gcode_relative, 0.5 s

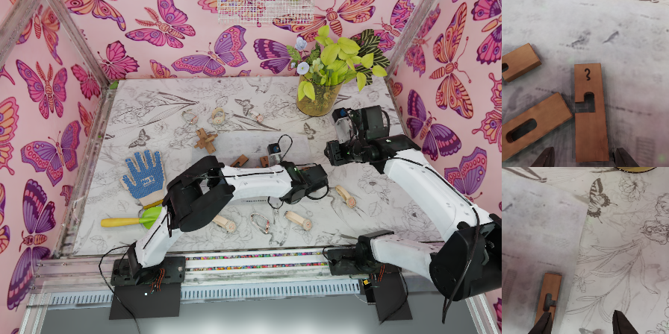R 295 -241 139, 53 15 -83, 26 -96 0, 46. L 272 -59 40, 67 18 -72, 22 -97 -4, 45. Camera -130 30 825, 48 -3 -88, -4 -100 1

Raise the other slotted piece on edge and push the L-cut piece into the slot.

T1 G91 G1 X-4.1 Y42.8 Z-19.8 A0.7 B-2.9 C-0.1 S45.5
T2 G91 G1 X-12.3 Y52.8 Z1.1 A0.4 B2.8 C-29.0 S46.4
